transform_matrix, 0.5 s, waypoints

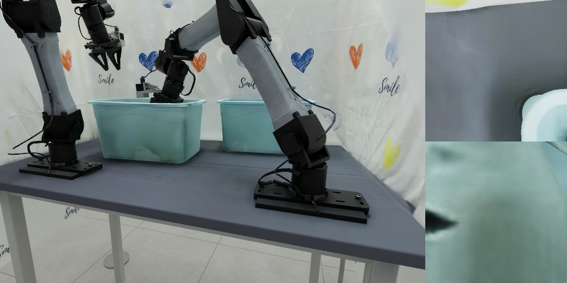R 223 135 112, -4 36 -93, 100 7 -2, 63. L 277 359 294, 44 0 -90, 3 -100 1, 49. Camera -478 -276 214, 93 31 -21, 32 -95 0
right matrix: -0.059 0.997 -0.041 0.223 0.929 0.070 0.364 0.135 0.366 -0.017 -0.930 0.112; gripper: 0.063
left matrix: 0.898 0.029 0.439 0.277 0.031 -1.000 0.004 0.359 0.439 0.010 -0.899 0.294; gripper: 0.049

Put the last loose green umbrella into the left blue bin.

right matrix: -0.096 0.993 -0.065 0.216 0.888 0.115 0.446 0.148 0.450 -0.015 -0.893 0.095; gripper: 0.023
left gripper: 0.050
